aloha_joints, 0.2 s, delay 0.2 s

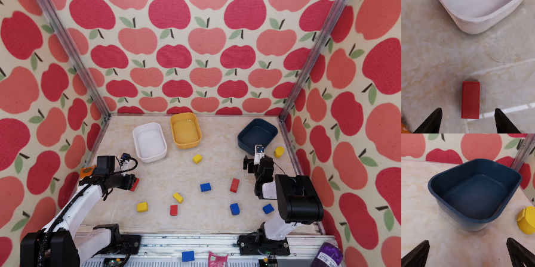R joints -2 93 20 51 2 -6, 385 -329 76, 91 -8 -40, -4 -99 11, 94. L joints 4 62 33 -31 8 15, 262 298 83, 50 -11 -86, -24 -97 -1, 64. Camera -115 -41 894, 63 0 -78, 0 -100 1
[0.074, 1.088, 0.579, -0.541, 0.143, 0.260, 0.68, -0.040, 1.625, 0.344, 0.883, 0.040, -0.098, 1.00]

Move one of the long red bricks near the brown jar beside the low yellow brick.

[0.062, 1.103, 0.542, -0.513, 0.155, 0.268, 0.68, -0.040, 1.625, 0.344, 0.883, 0.040, -0.098, 1.00]
